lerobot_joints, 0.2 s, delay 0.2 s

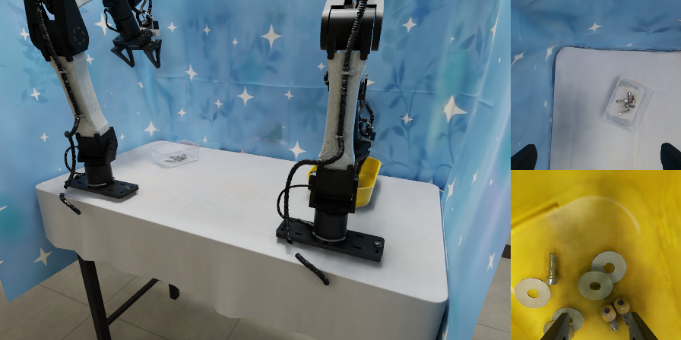R joints 7 93 54 -45 7 31, 289 -287 42, 12 -10 -99, -42 -91 4, 46. L joints 14 77 97 -85 5 11, 269 349 307, 45 1 -89, 2 -100 0, 94. Camera -552 -388 370, 85 38 -37, 40 -91 0
{"right_j1.pos": 6.8, "right_j2.pos": 93.1, "right_j3.pos": 54.5, "right_j4.pos": -45.4, "right_j5.pos": 6.6, "right_j6.pos": 31.0, "right_grip.pos": 49, "left_j1.pos": 13.6, "left_j2.pos": 76.6, "left_j3.pos": 97.4, "left_j4.pos": -84.5, "left_j5.pos": 5.4, "left_j6.pos": 11.1, "left_grip.pos": 100}

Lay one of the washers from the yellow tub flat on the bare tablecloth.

{"right_j1.pos": 5.7, "right_j2.pos": 96.0, "right_j3.pos": 54.3, "right_j4.pos": -41.6, "right_j5.pos": 6.9, "right_j6.pos": 32.2, "right_grip.pos": 49, "left_j1.pos": 13.6, "left_j2.pos": 76.6, "left_j3.pos": 97.4, "left_j4.pos": -84.5, "left_j5.pos": 5.4, "left_j6.pos": 11.1, "left_grip.pos": 100}
